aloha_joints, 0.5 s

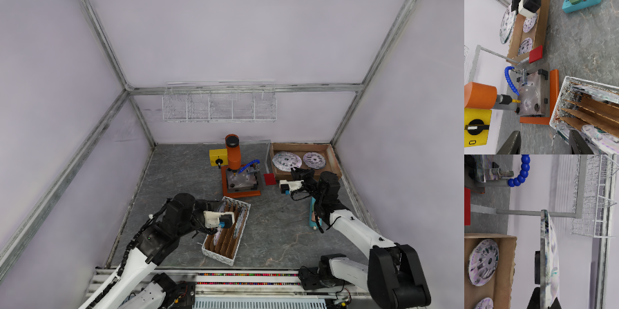R joints 0 67 30 25 -20 -94, 379 -246 210, 92 34 -18, 17 6 98, 6. L joints -41 50 51 -30 13 61, 207 77 260, 49 -72 -49, -71 -1 -70, 40. Camera -93 58 882, 66 -5 -75, -10 -99 -2
[-0.708, 0.877, 0.891, -0.531, 0.224, 1.058, 0.43, 0.002, 1.171, 0.530, 0.444, -0.344, -1.635, 0.06]

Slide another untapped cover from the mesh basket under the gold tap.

[-0.915, 1.276, 1.319, -1.260, -0.123, -0.091, 0.40, 0.102, 1.575, 0.773, 0.526, 0.492, -1.446, 0.00]
